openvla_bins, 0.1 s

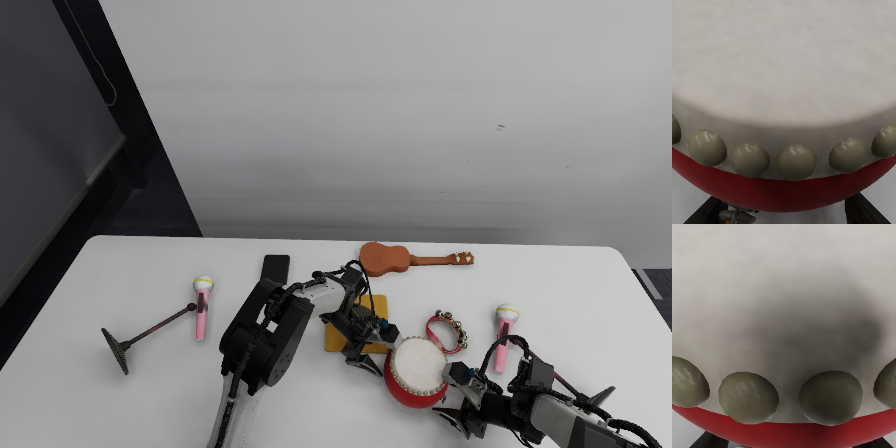R 236 374 757, -69 12 71, 53 -58 61, 70. L 113 312 804, 69 71 11, -51 60 -62, 71. Camera 840, 0 -67 -74

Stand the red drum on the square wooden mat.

128 125 125 129 128 128 189 126 126 127 128 126 129 190
